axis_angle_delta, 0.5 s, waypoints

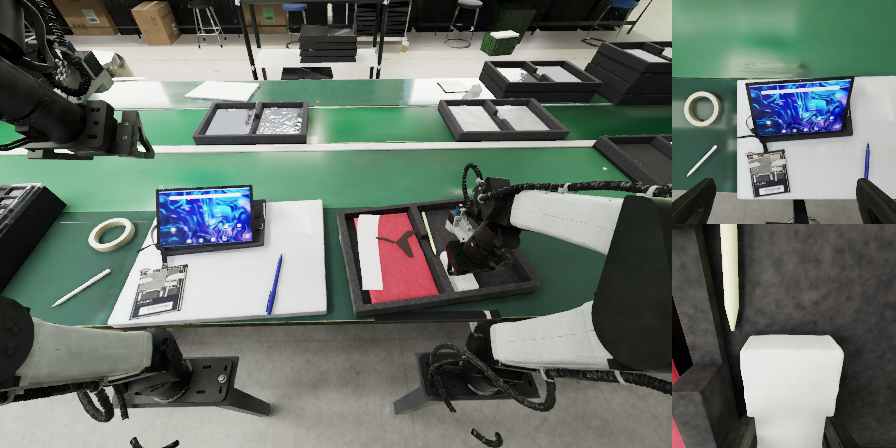R 212 -311 35, 9 1 -100, 11 -99 0, 41. L 279 331 324, 49 2 -87, 3 -100 -1, 94. Camera -85 -16 588, 62 -1 -78, -2 -100 0

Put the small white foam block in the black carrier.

right position: 0.0 0.0 0.0; rotation: 0.10 0.02 -0.99 0.2; gripper: 5.6
left position: 0.0 0.0 0.0
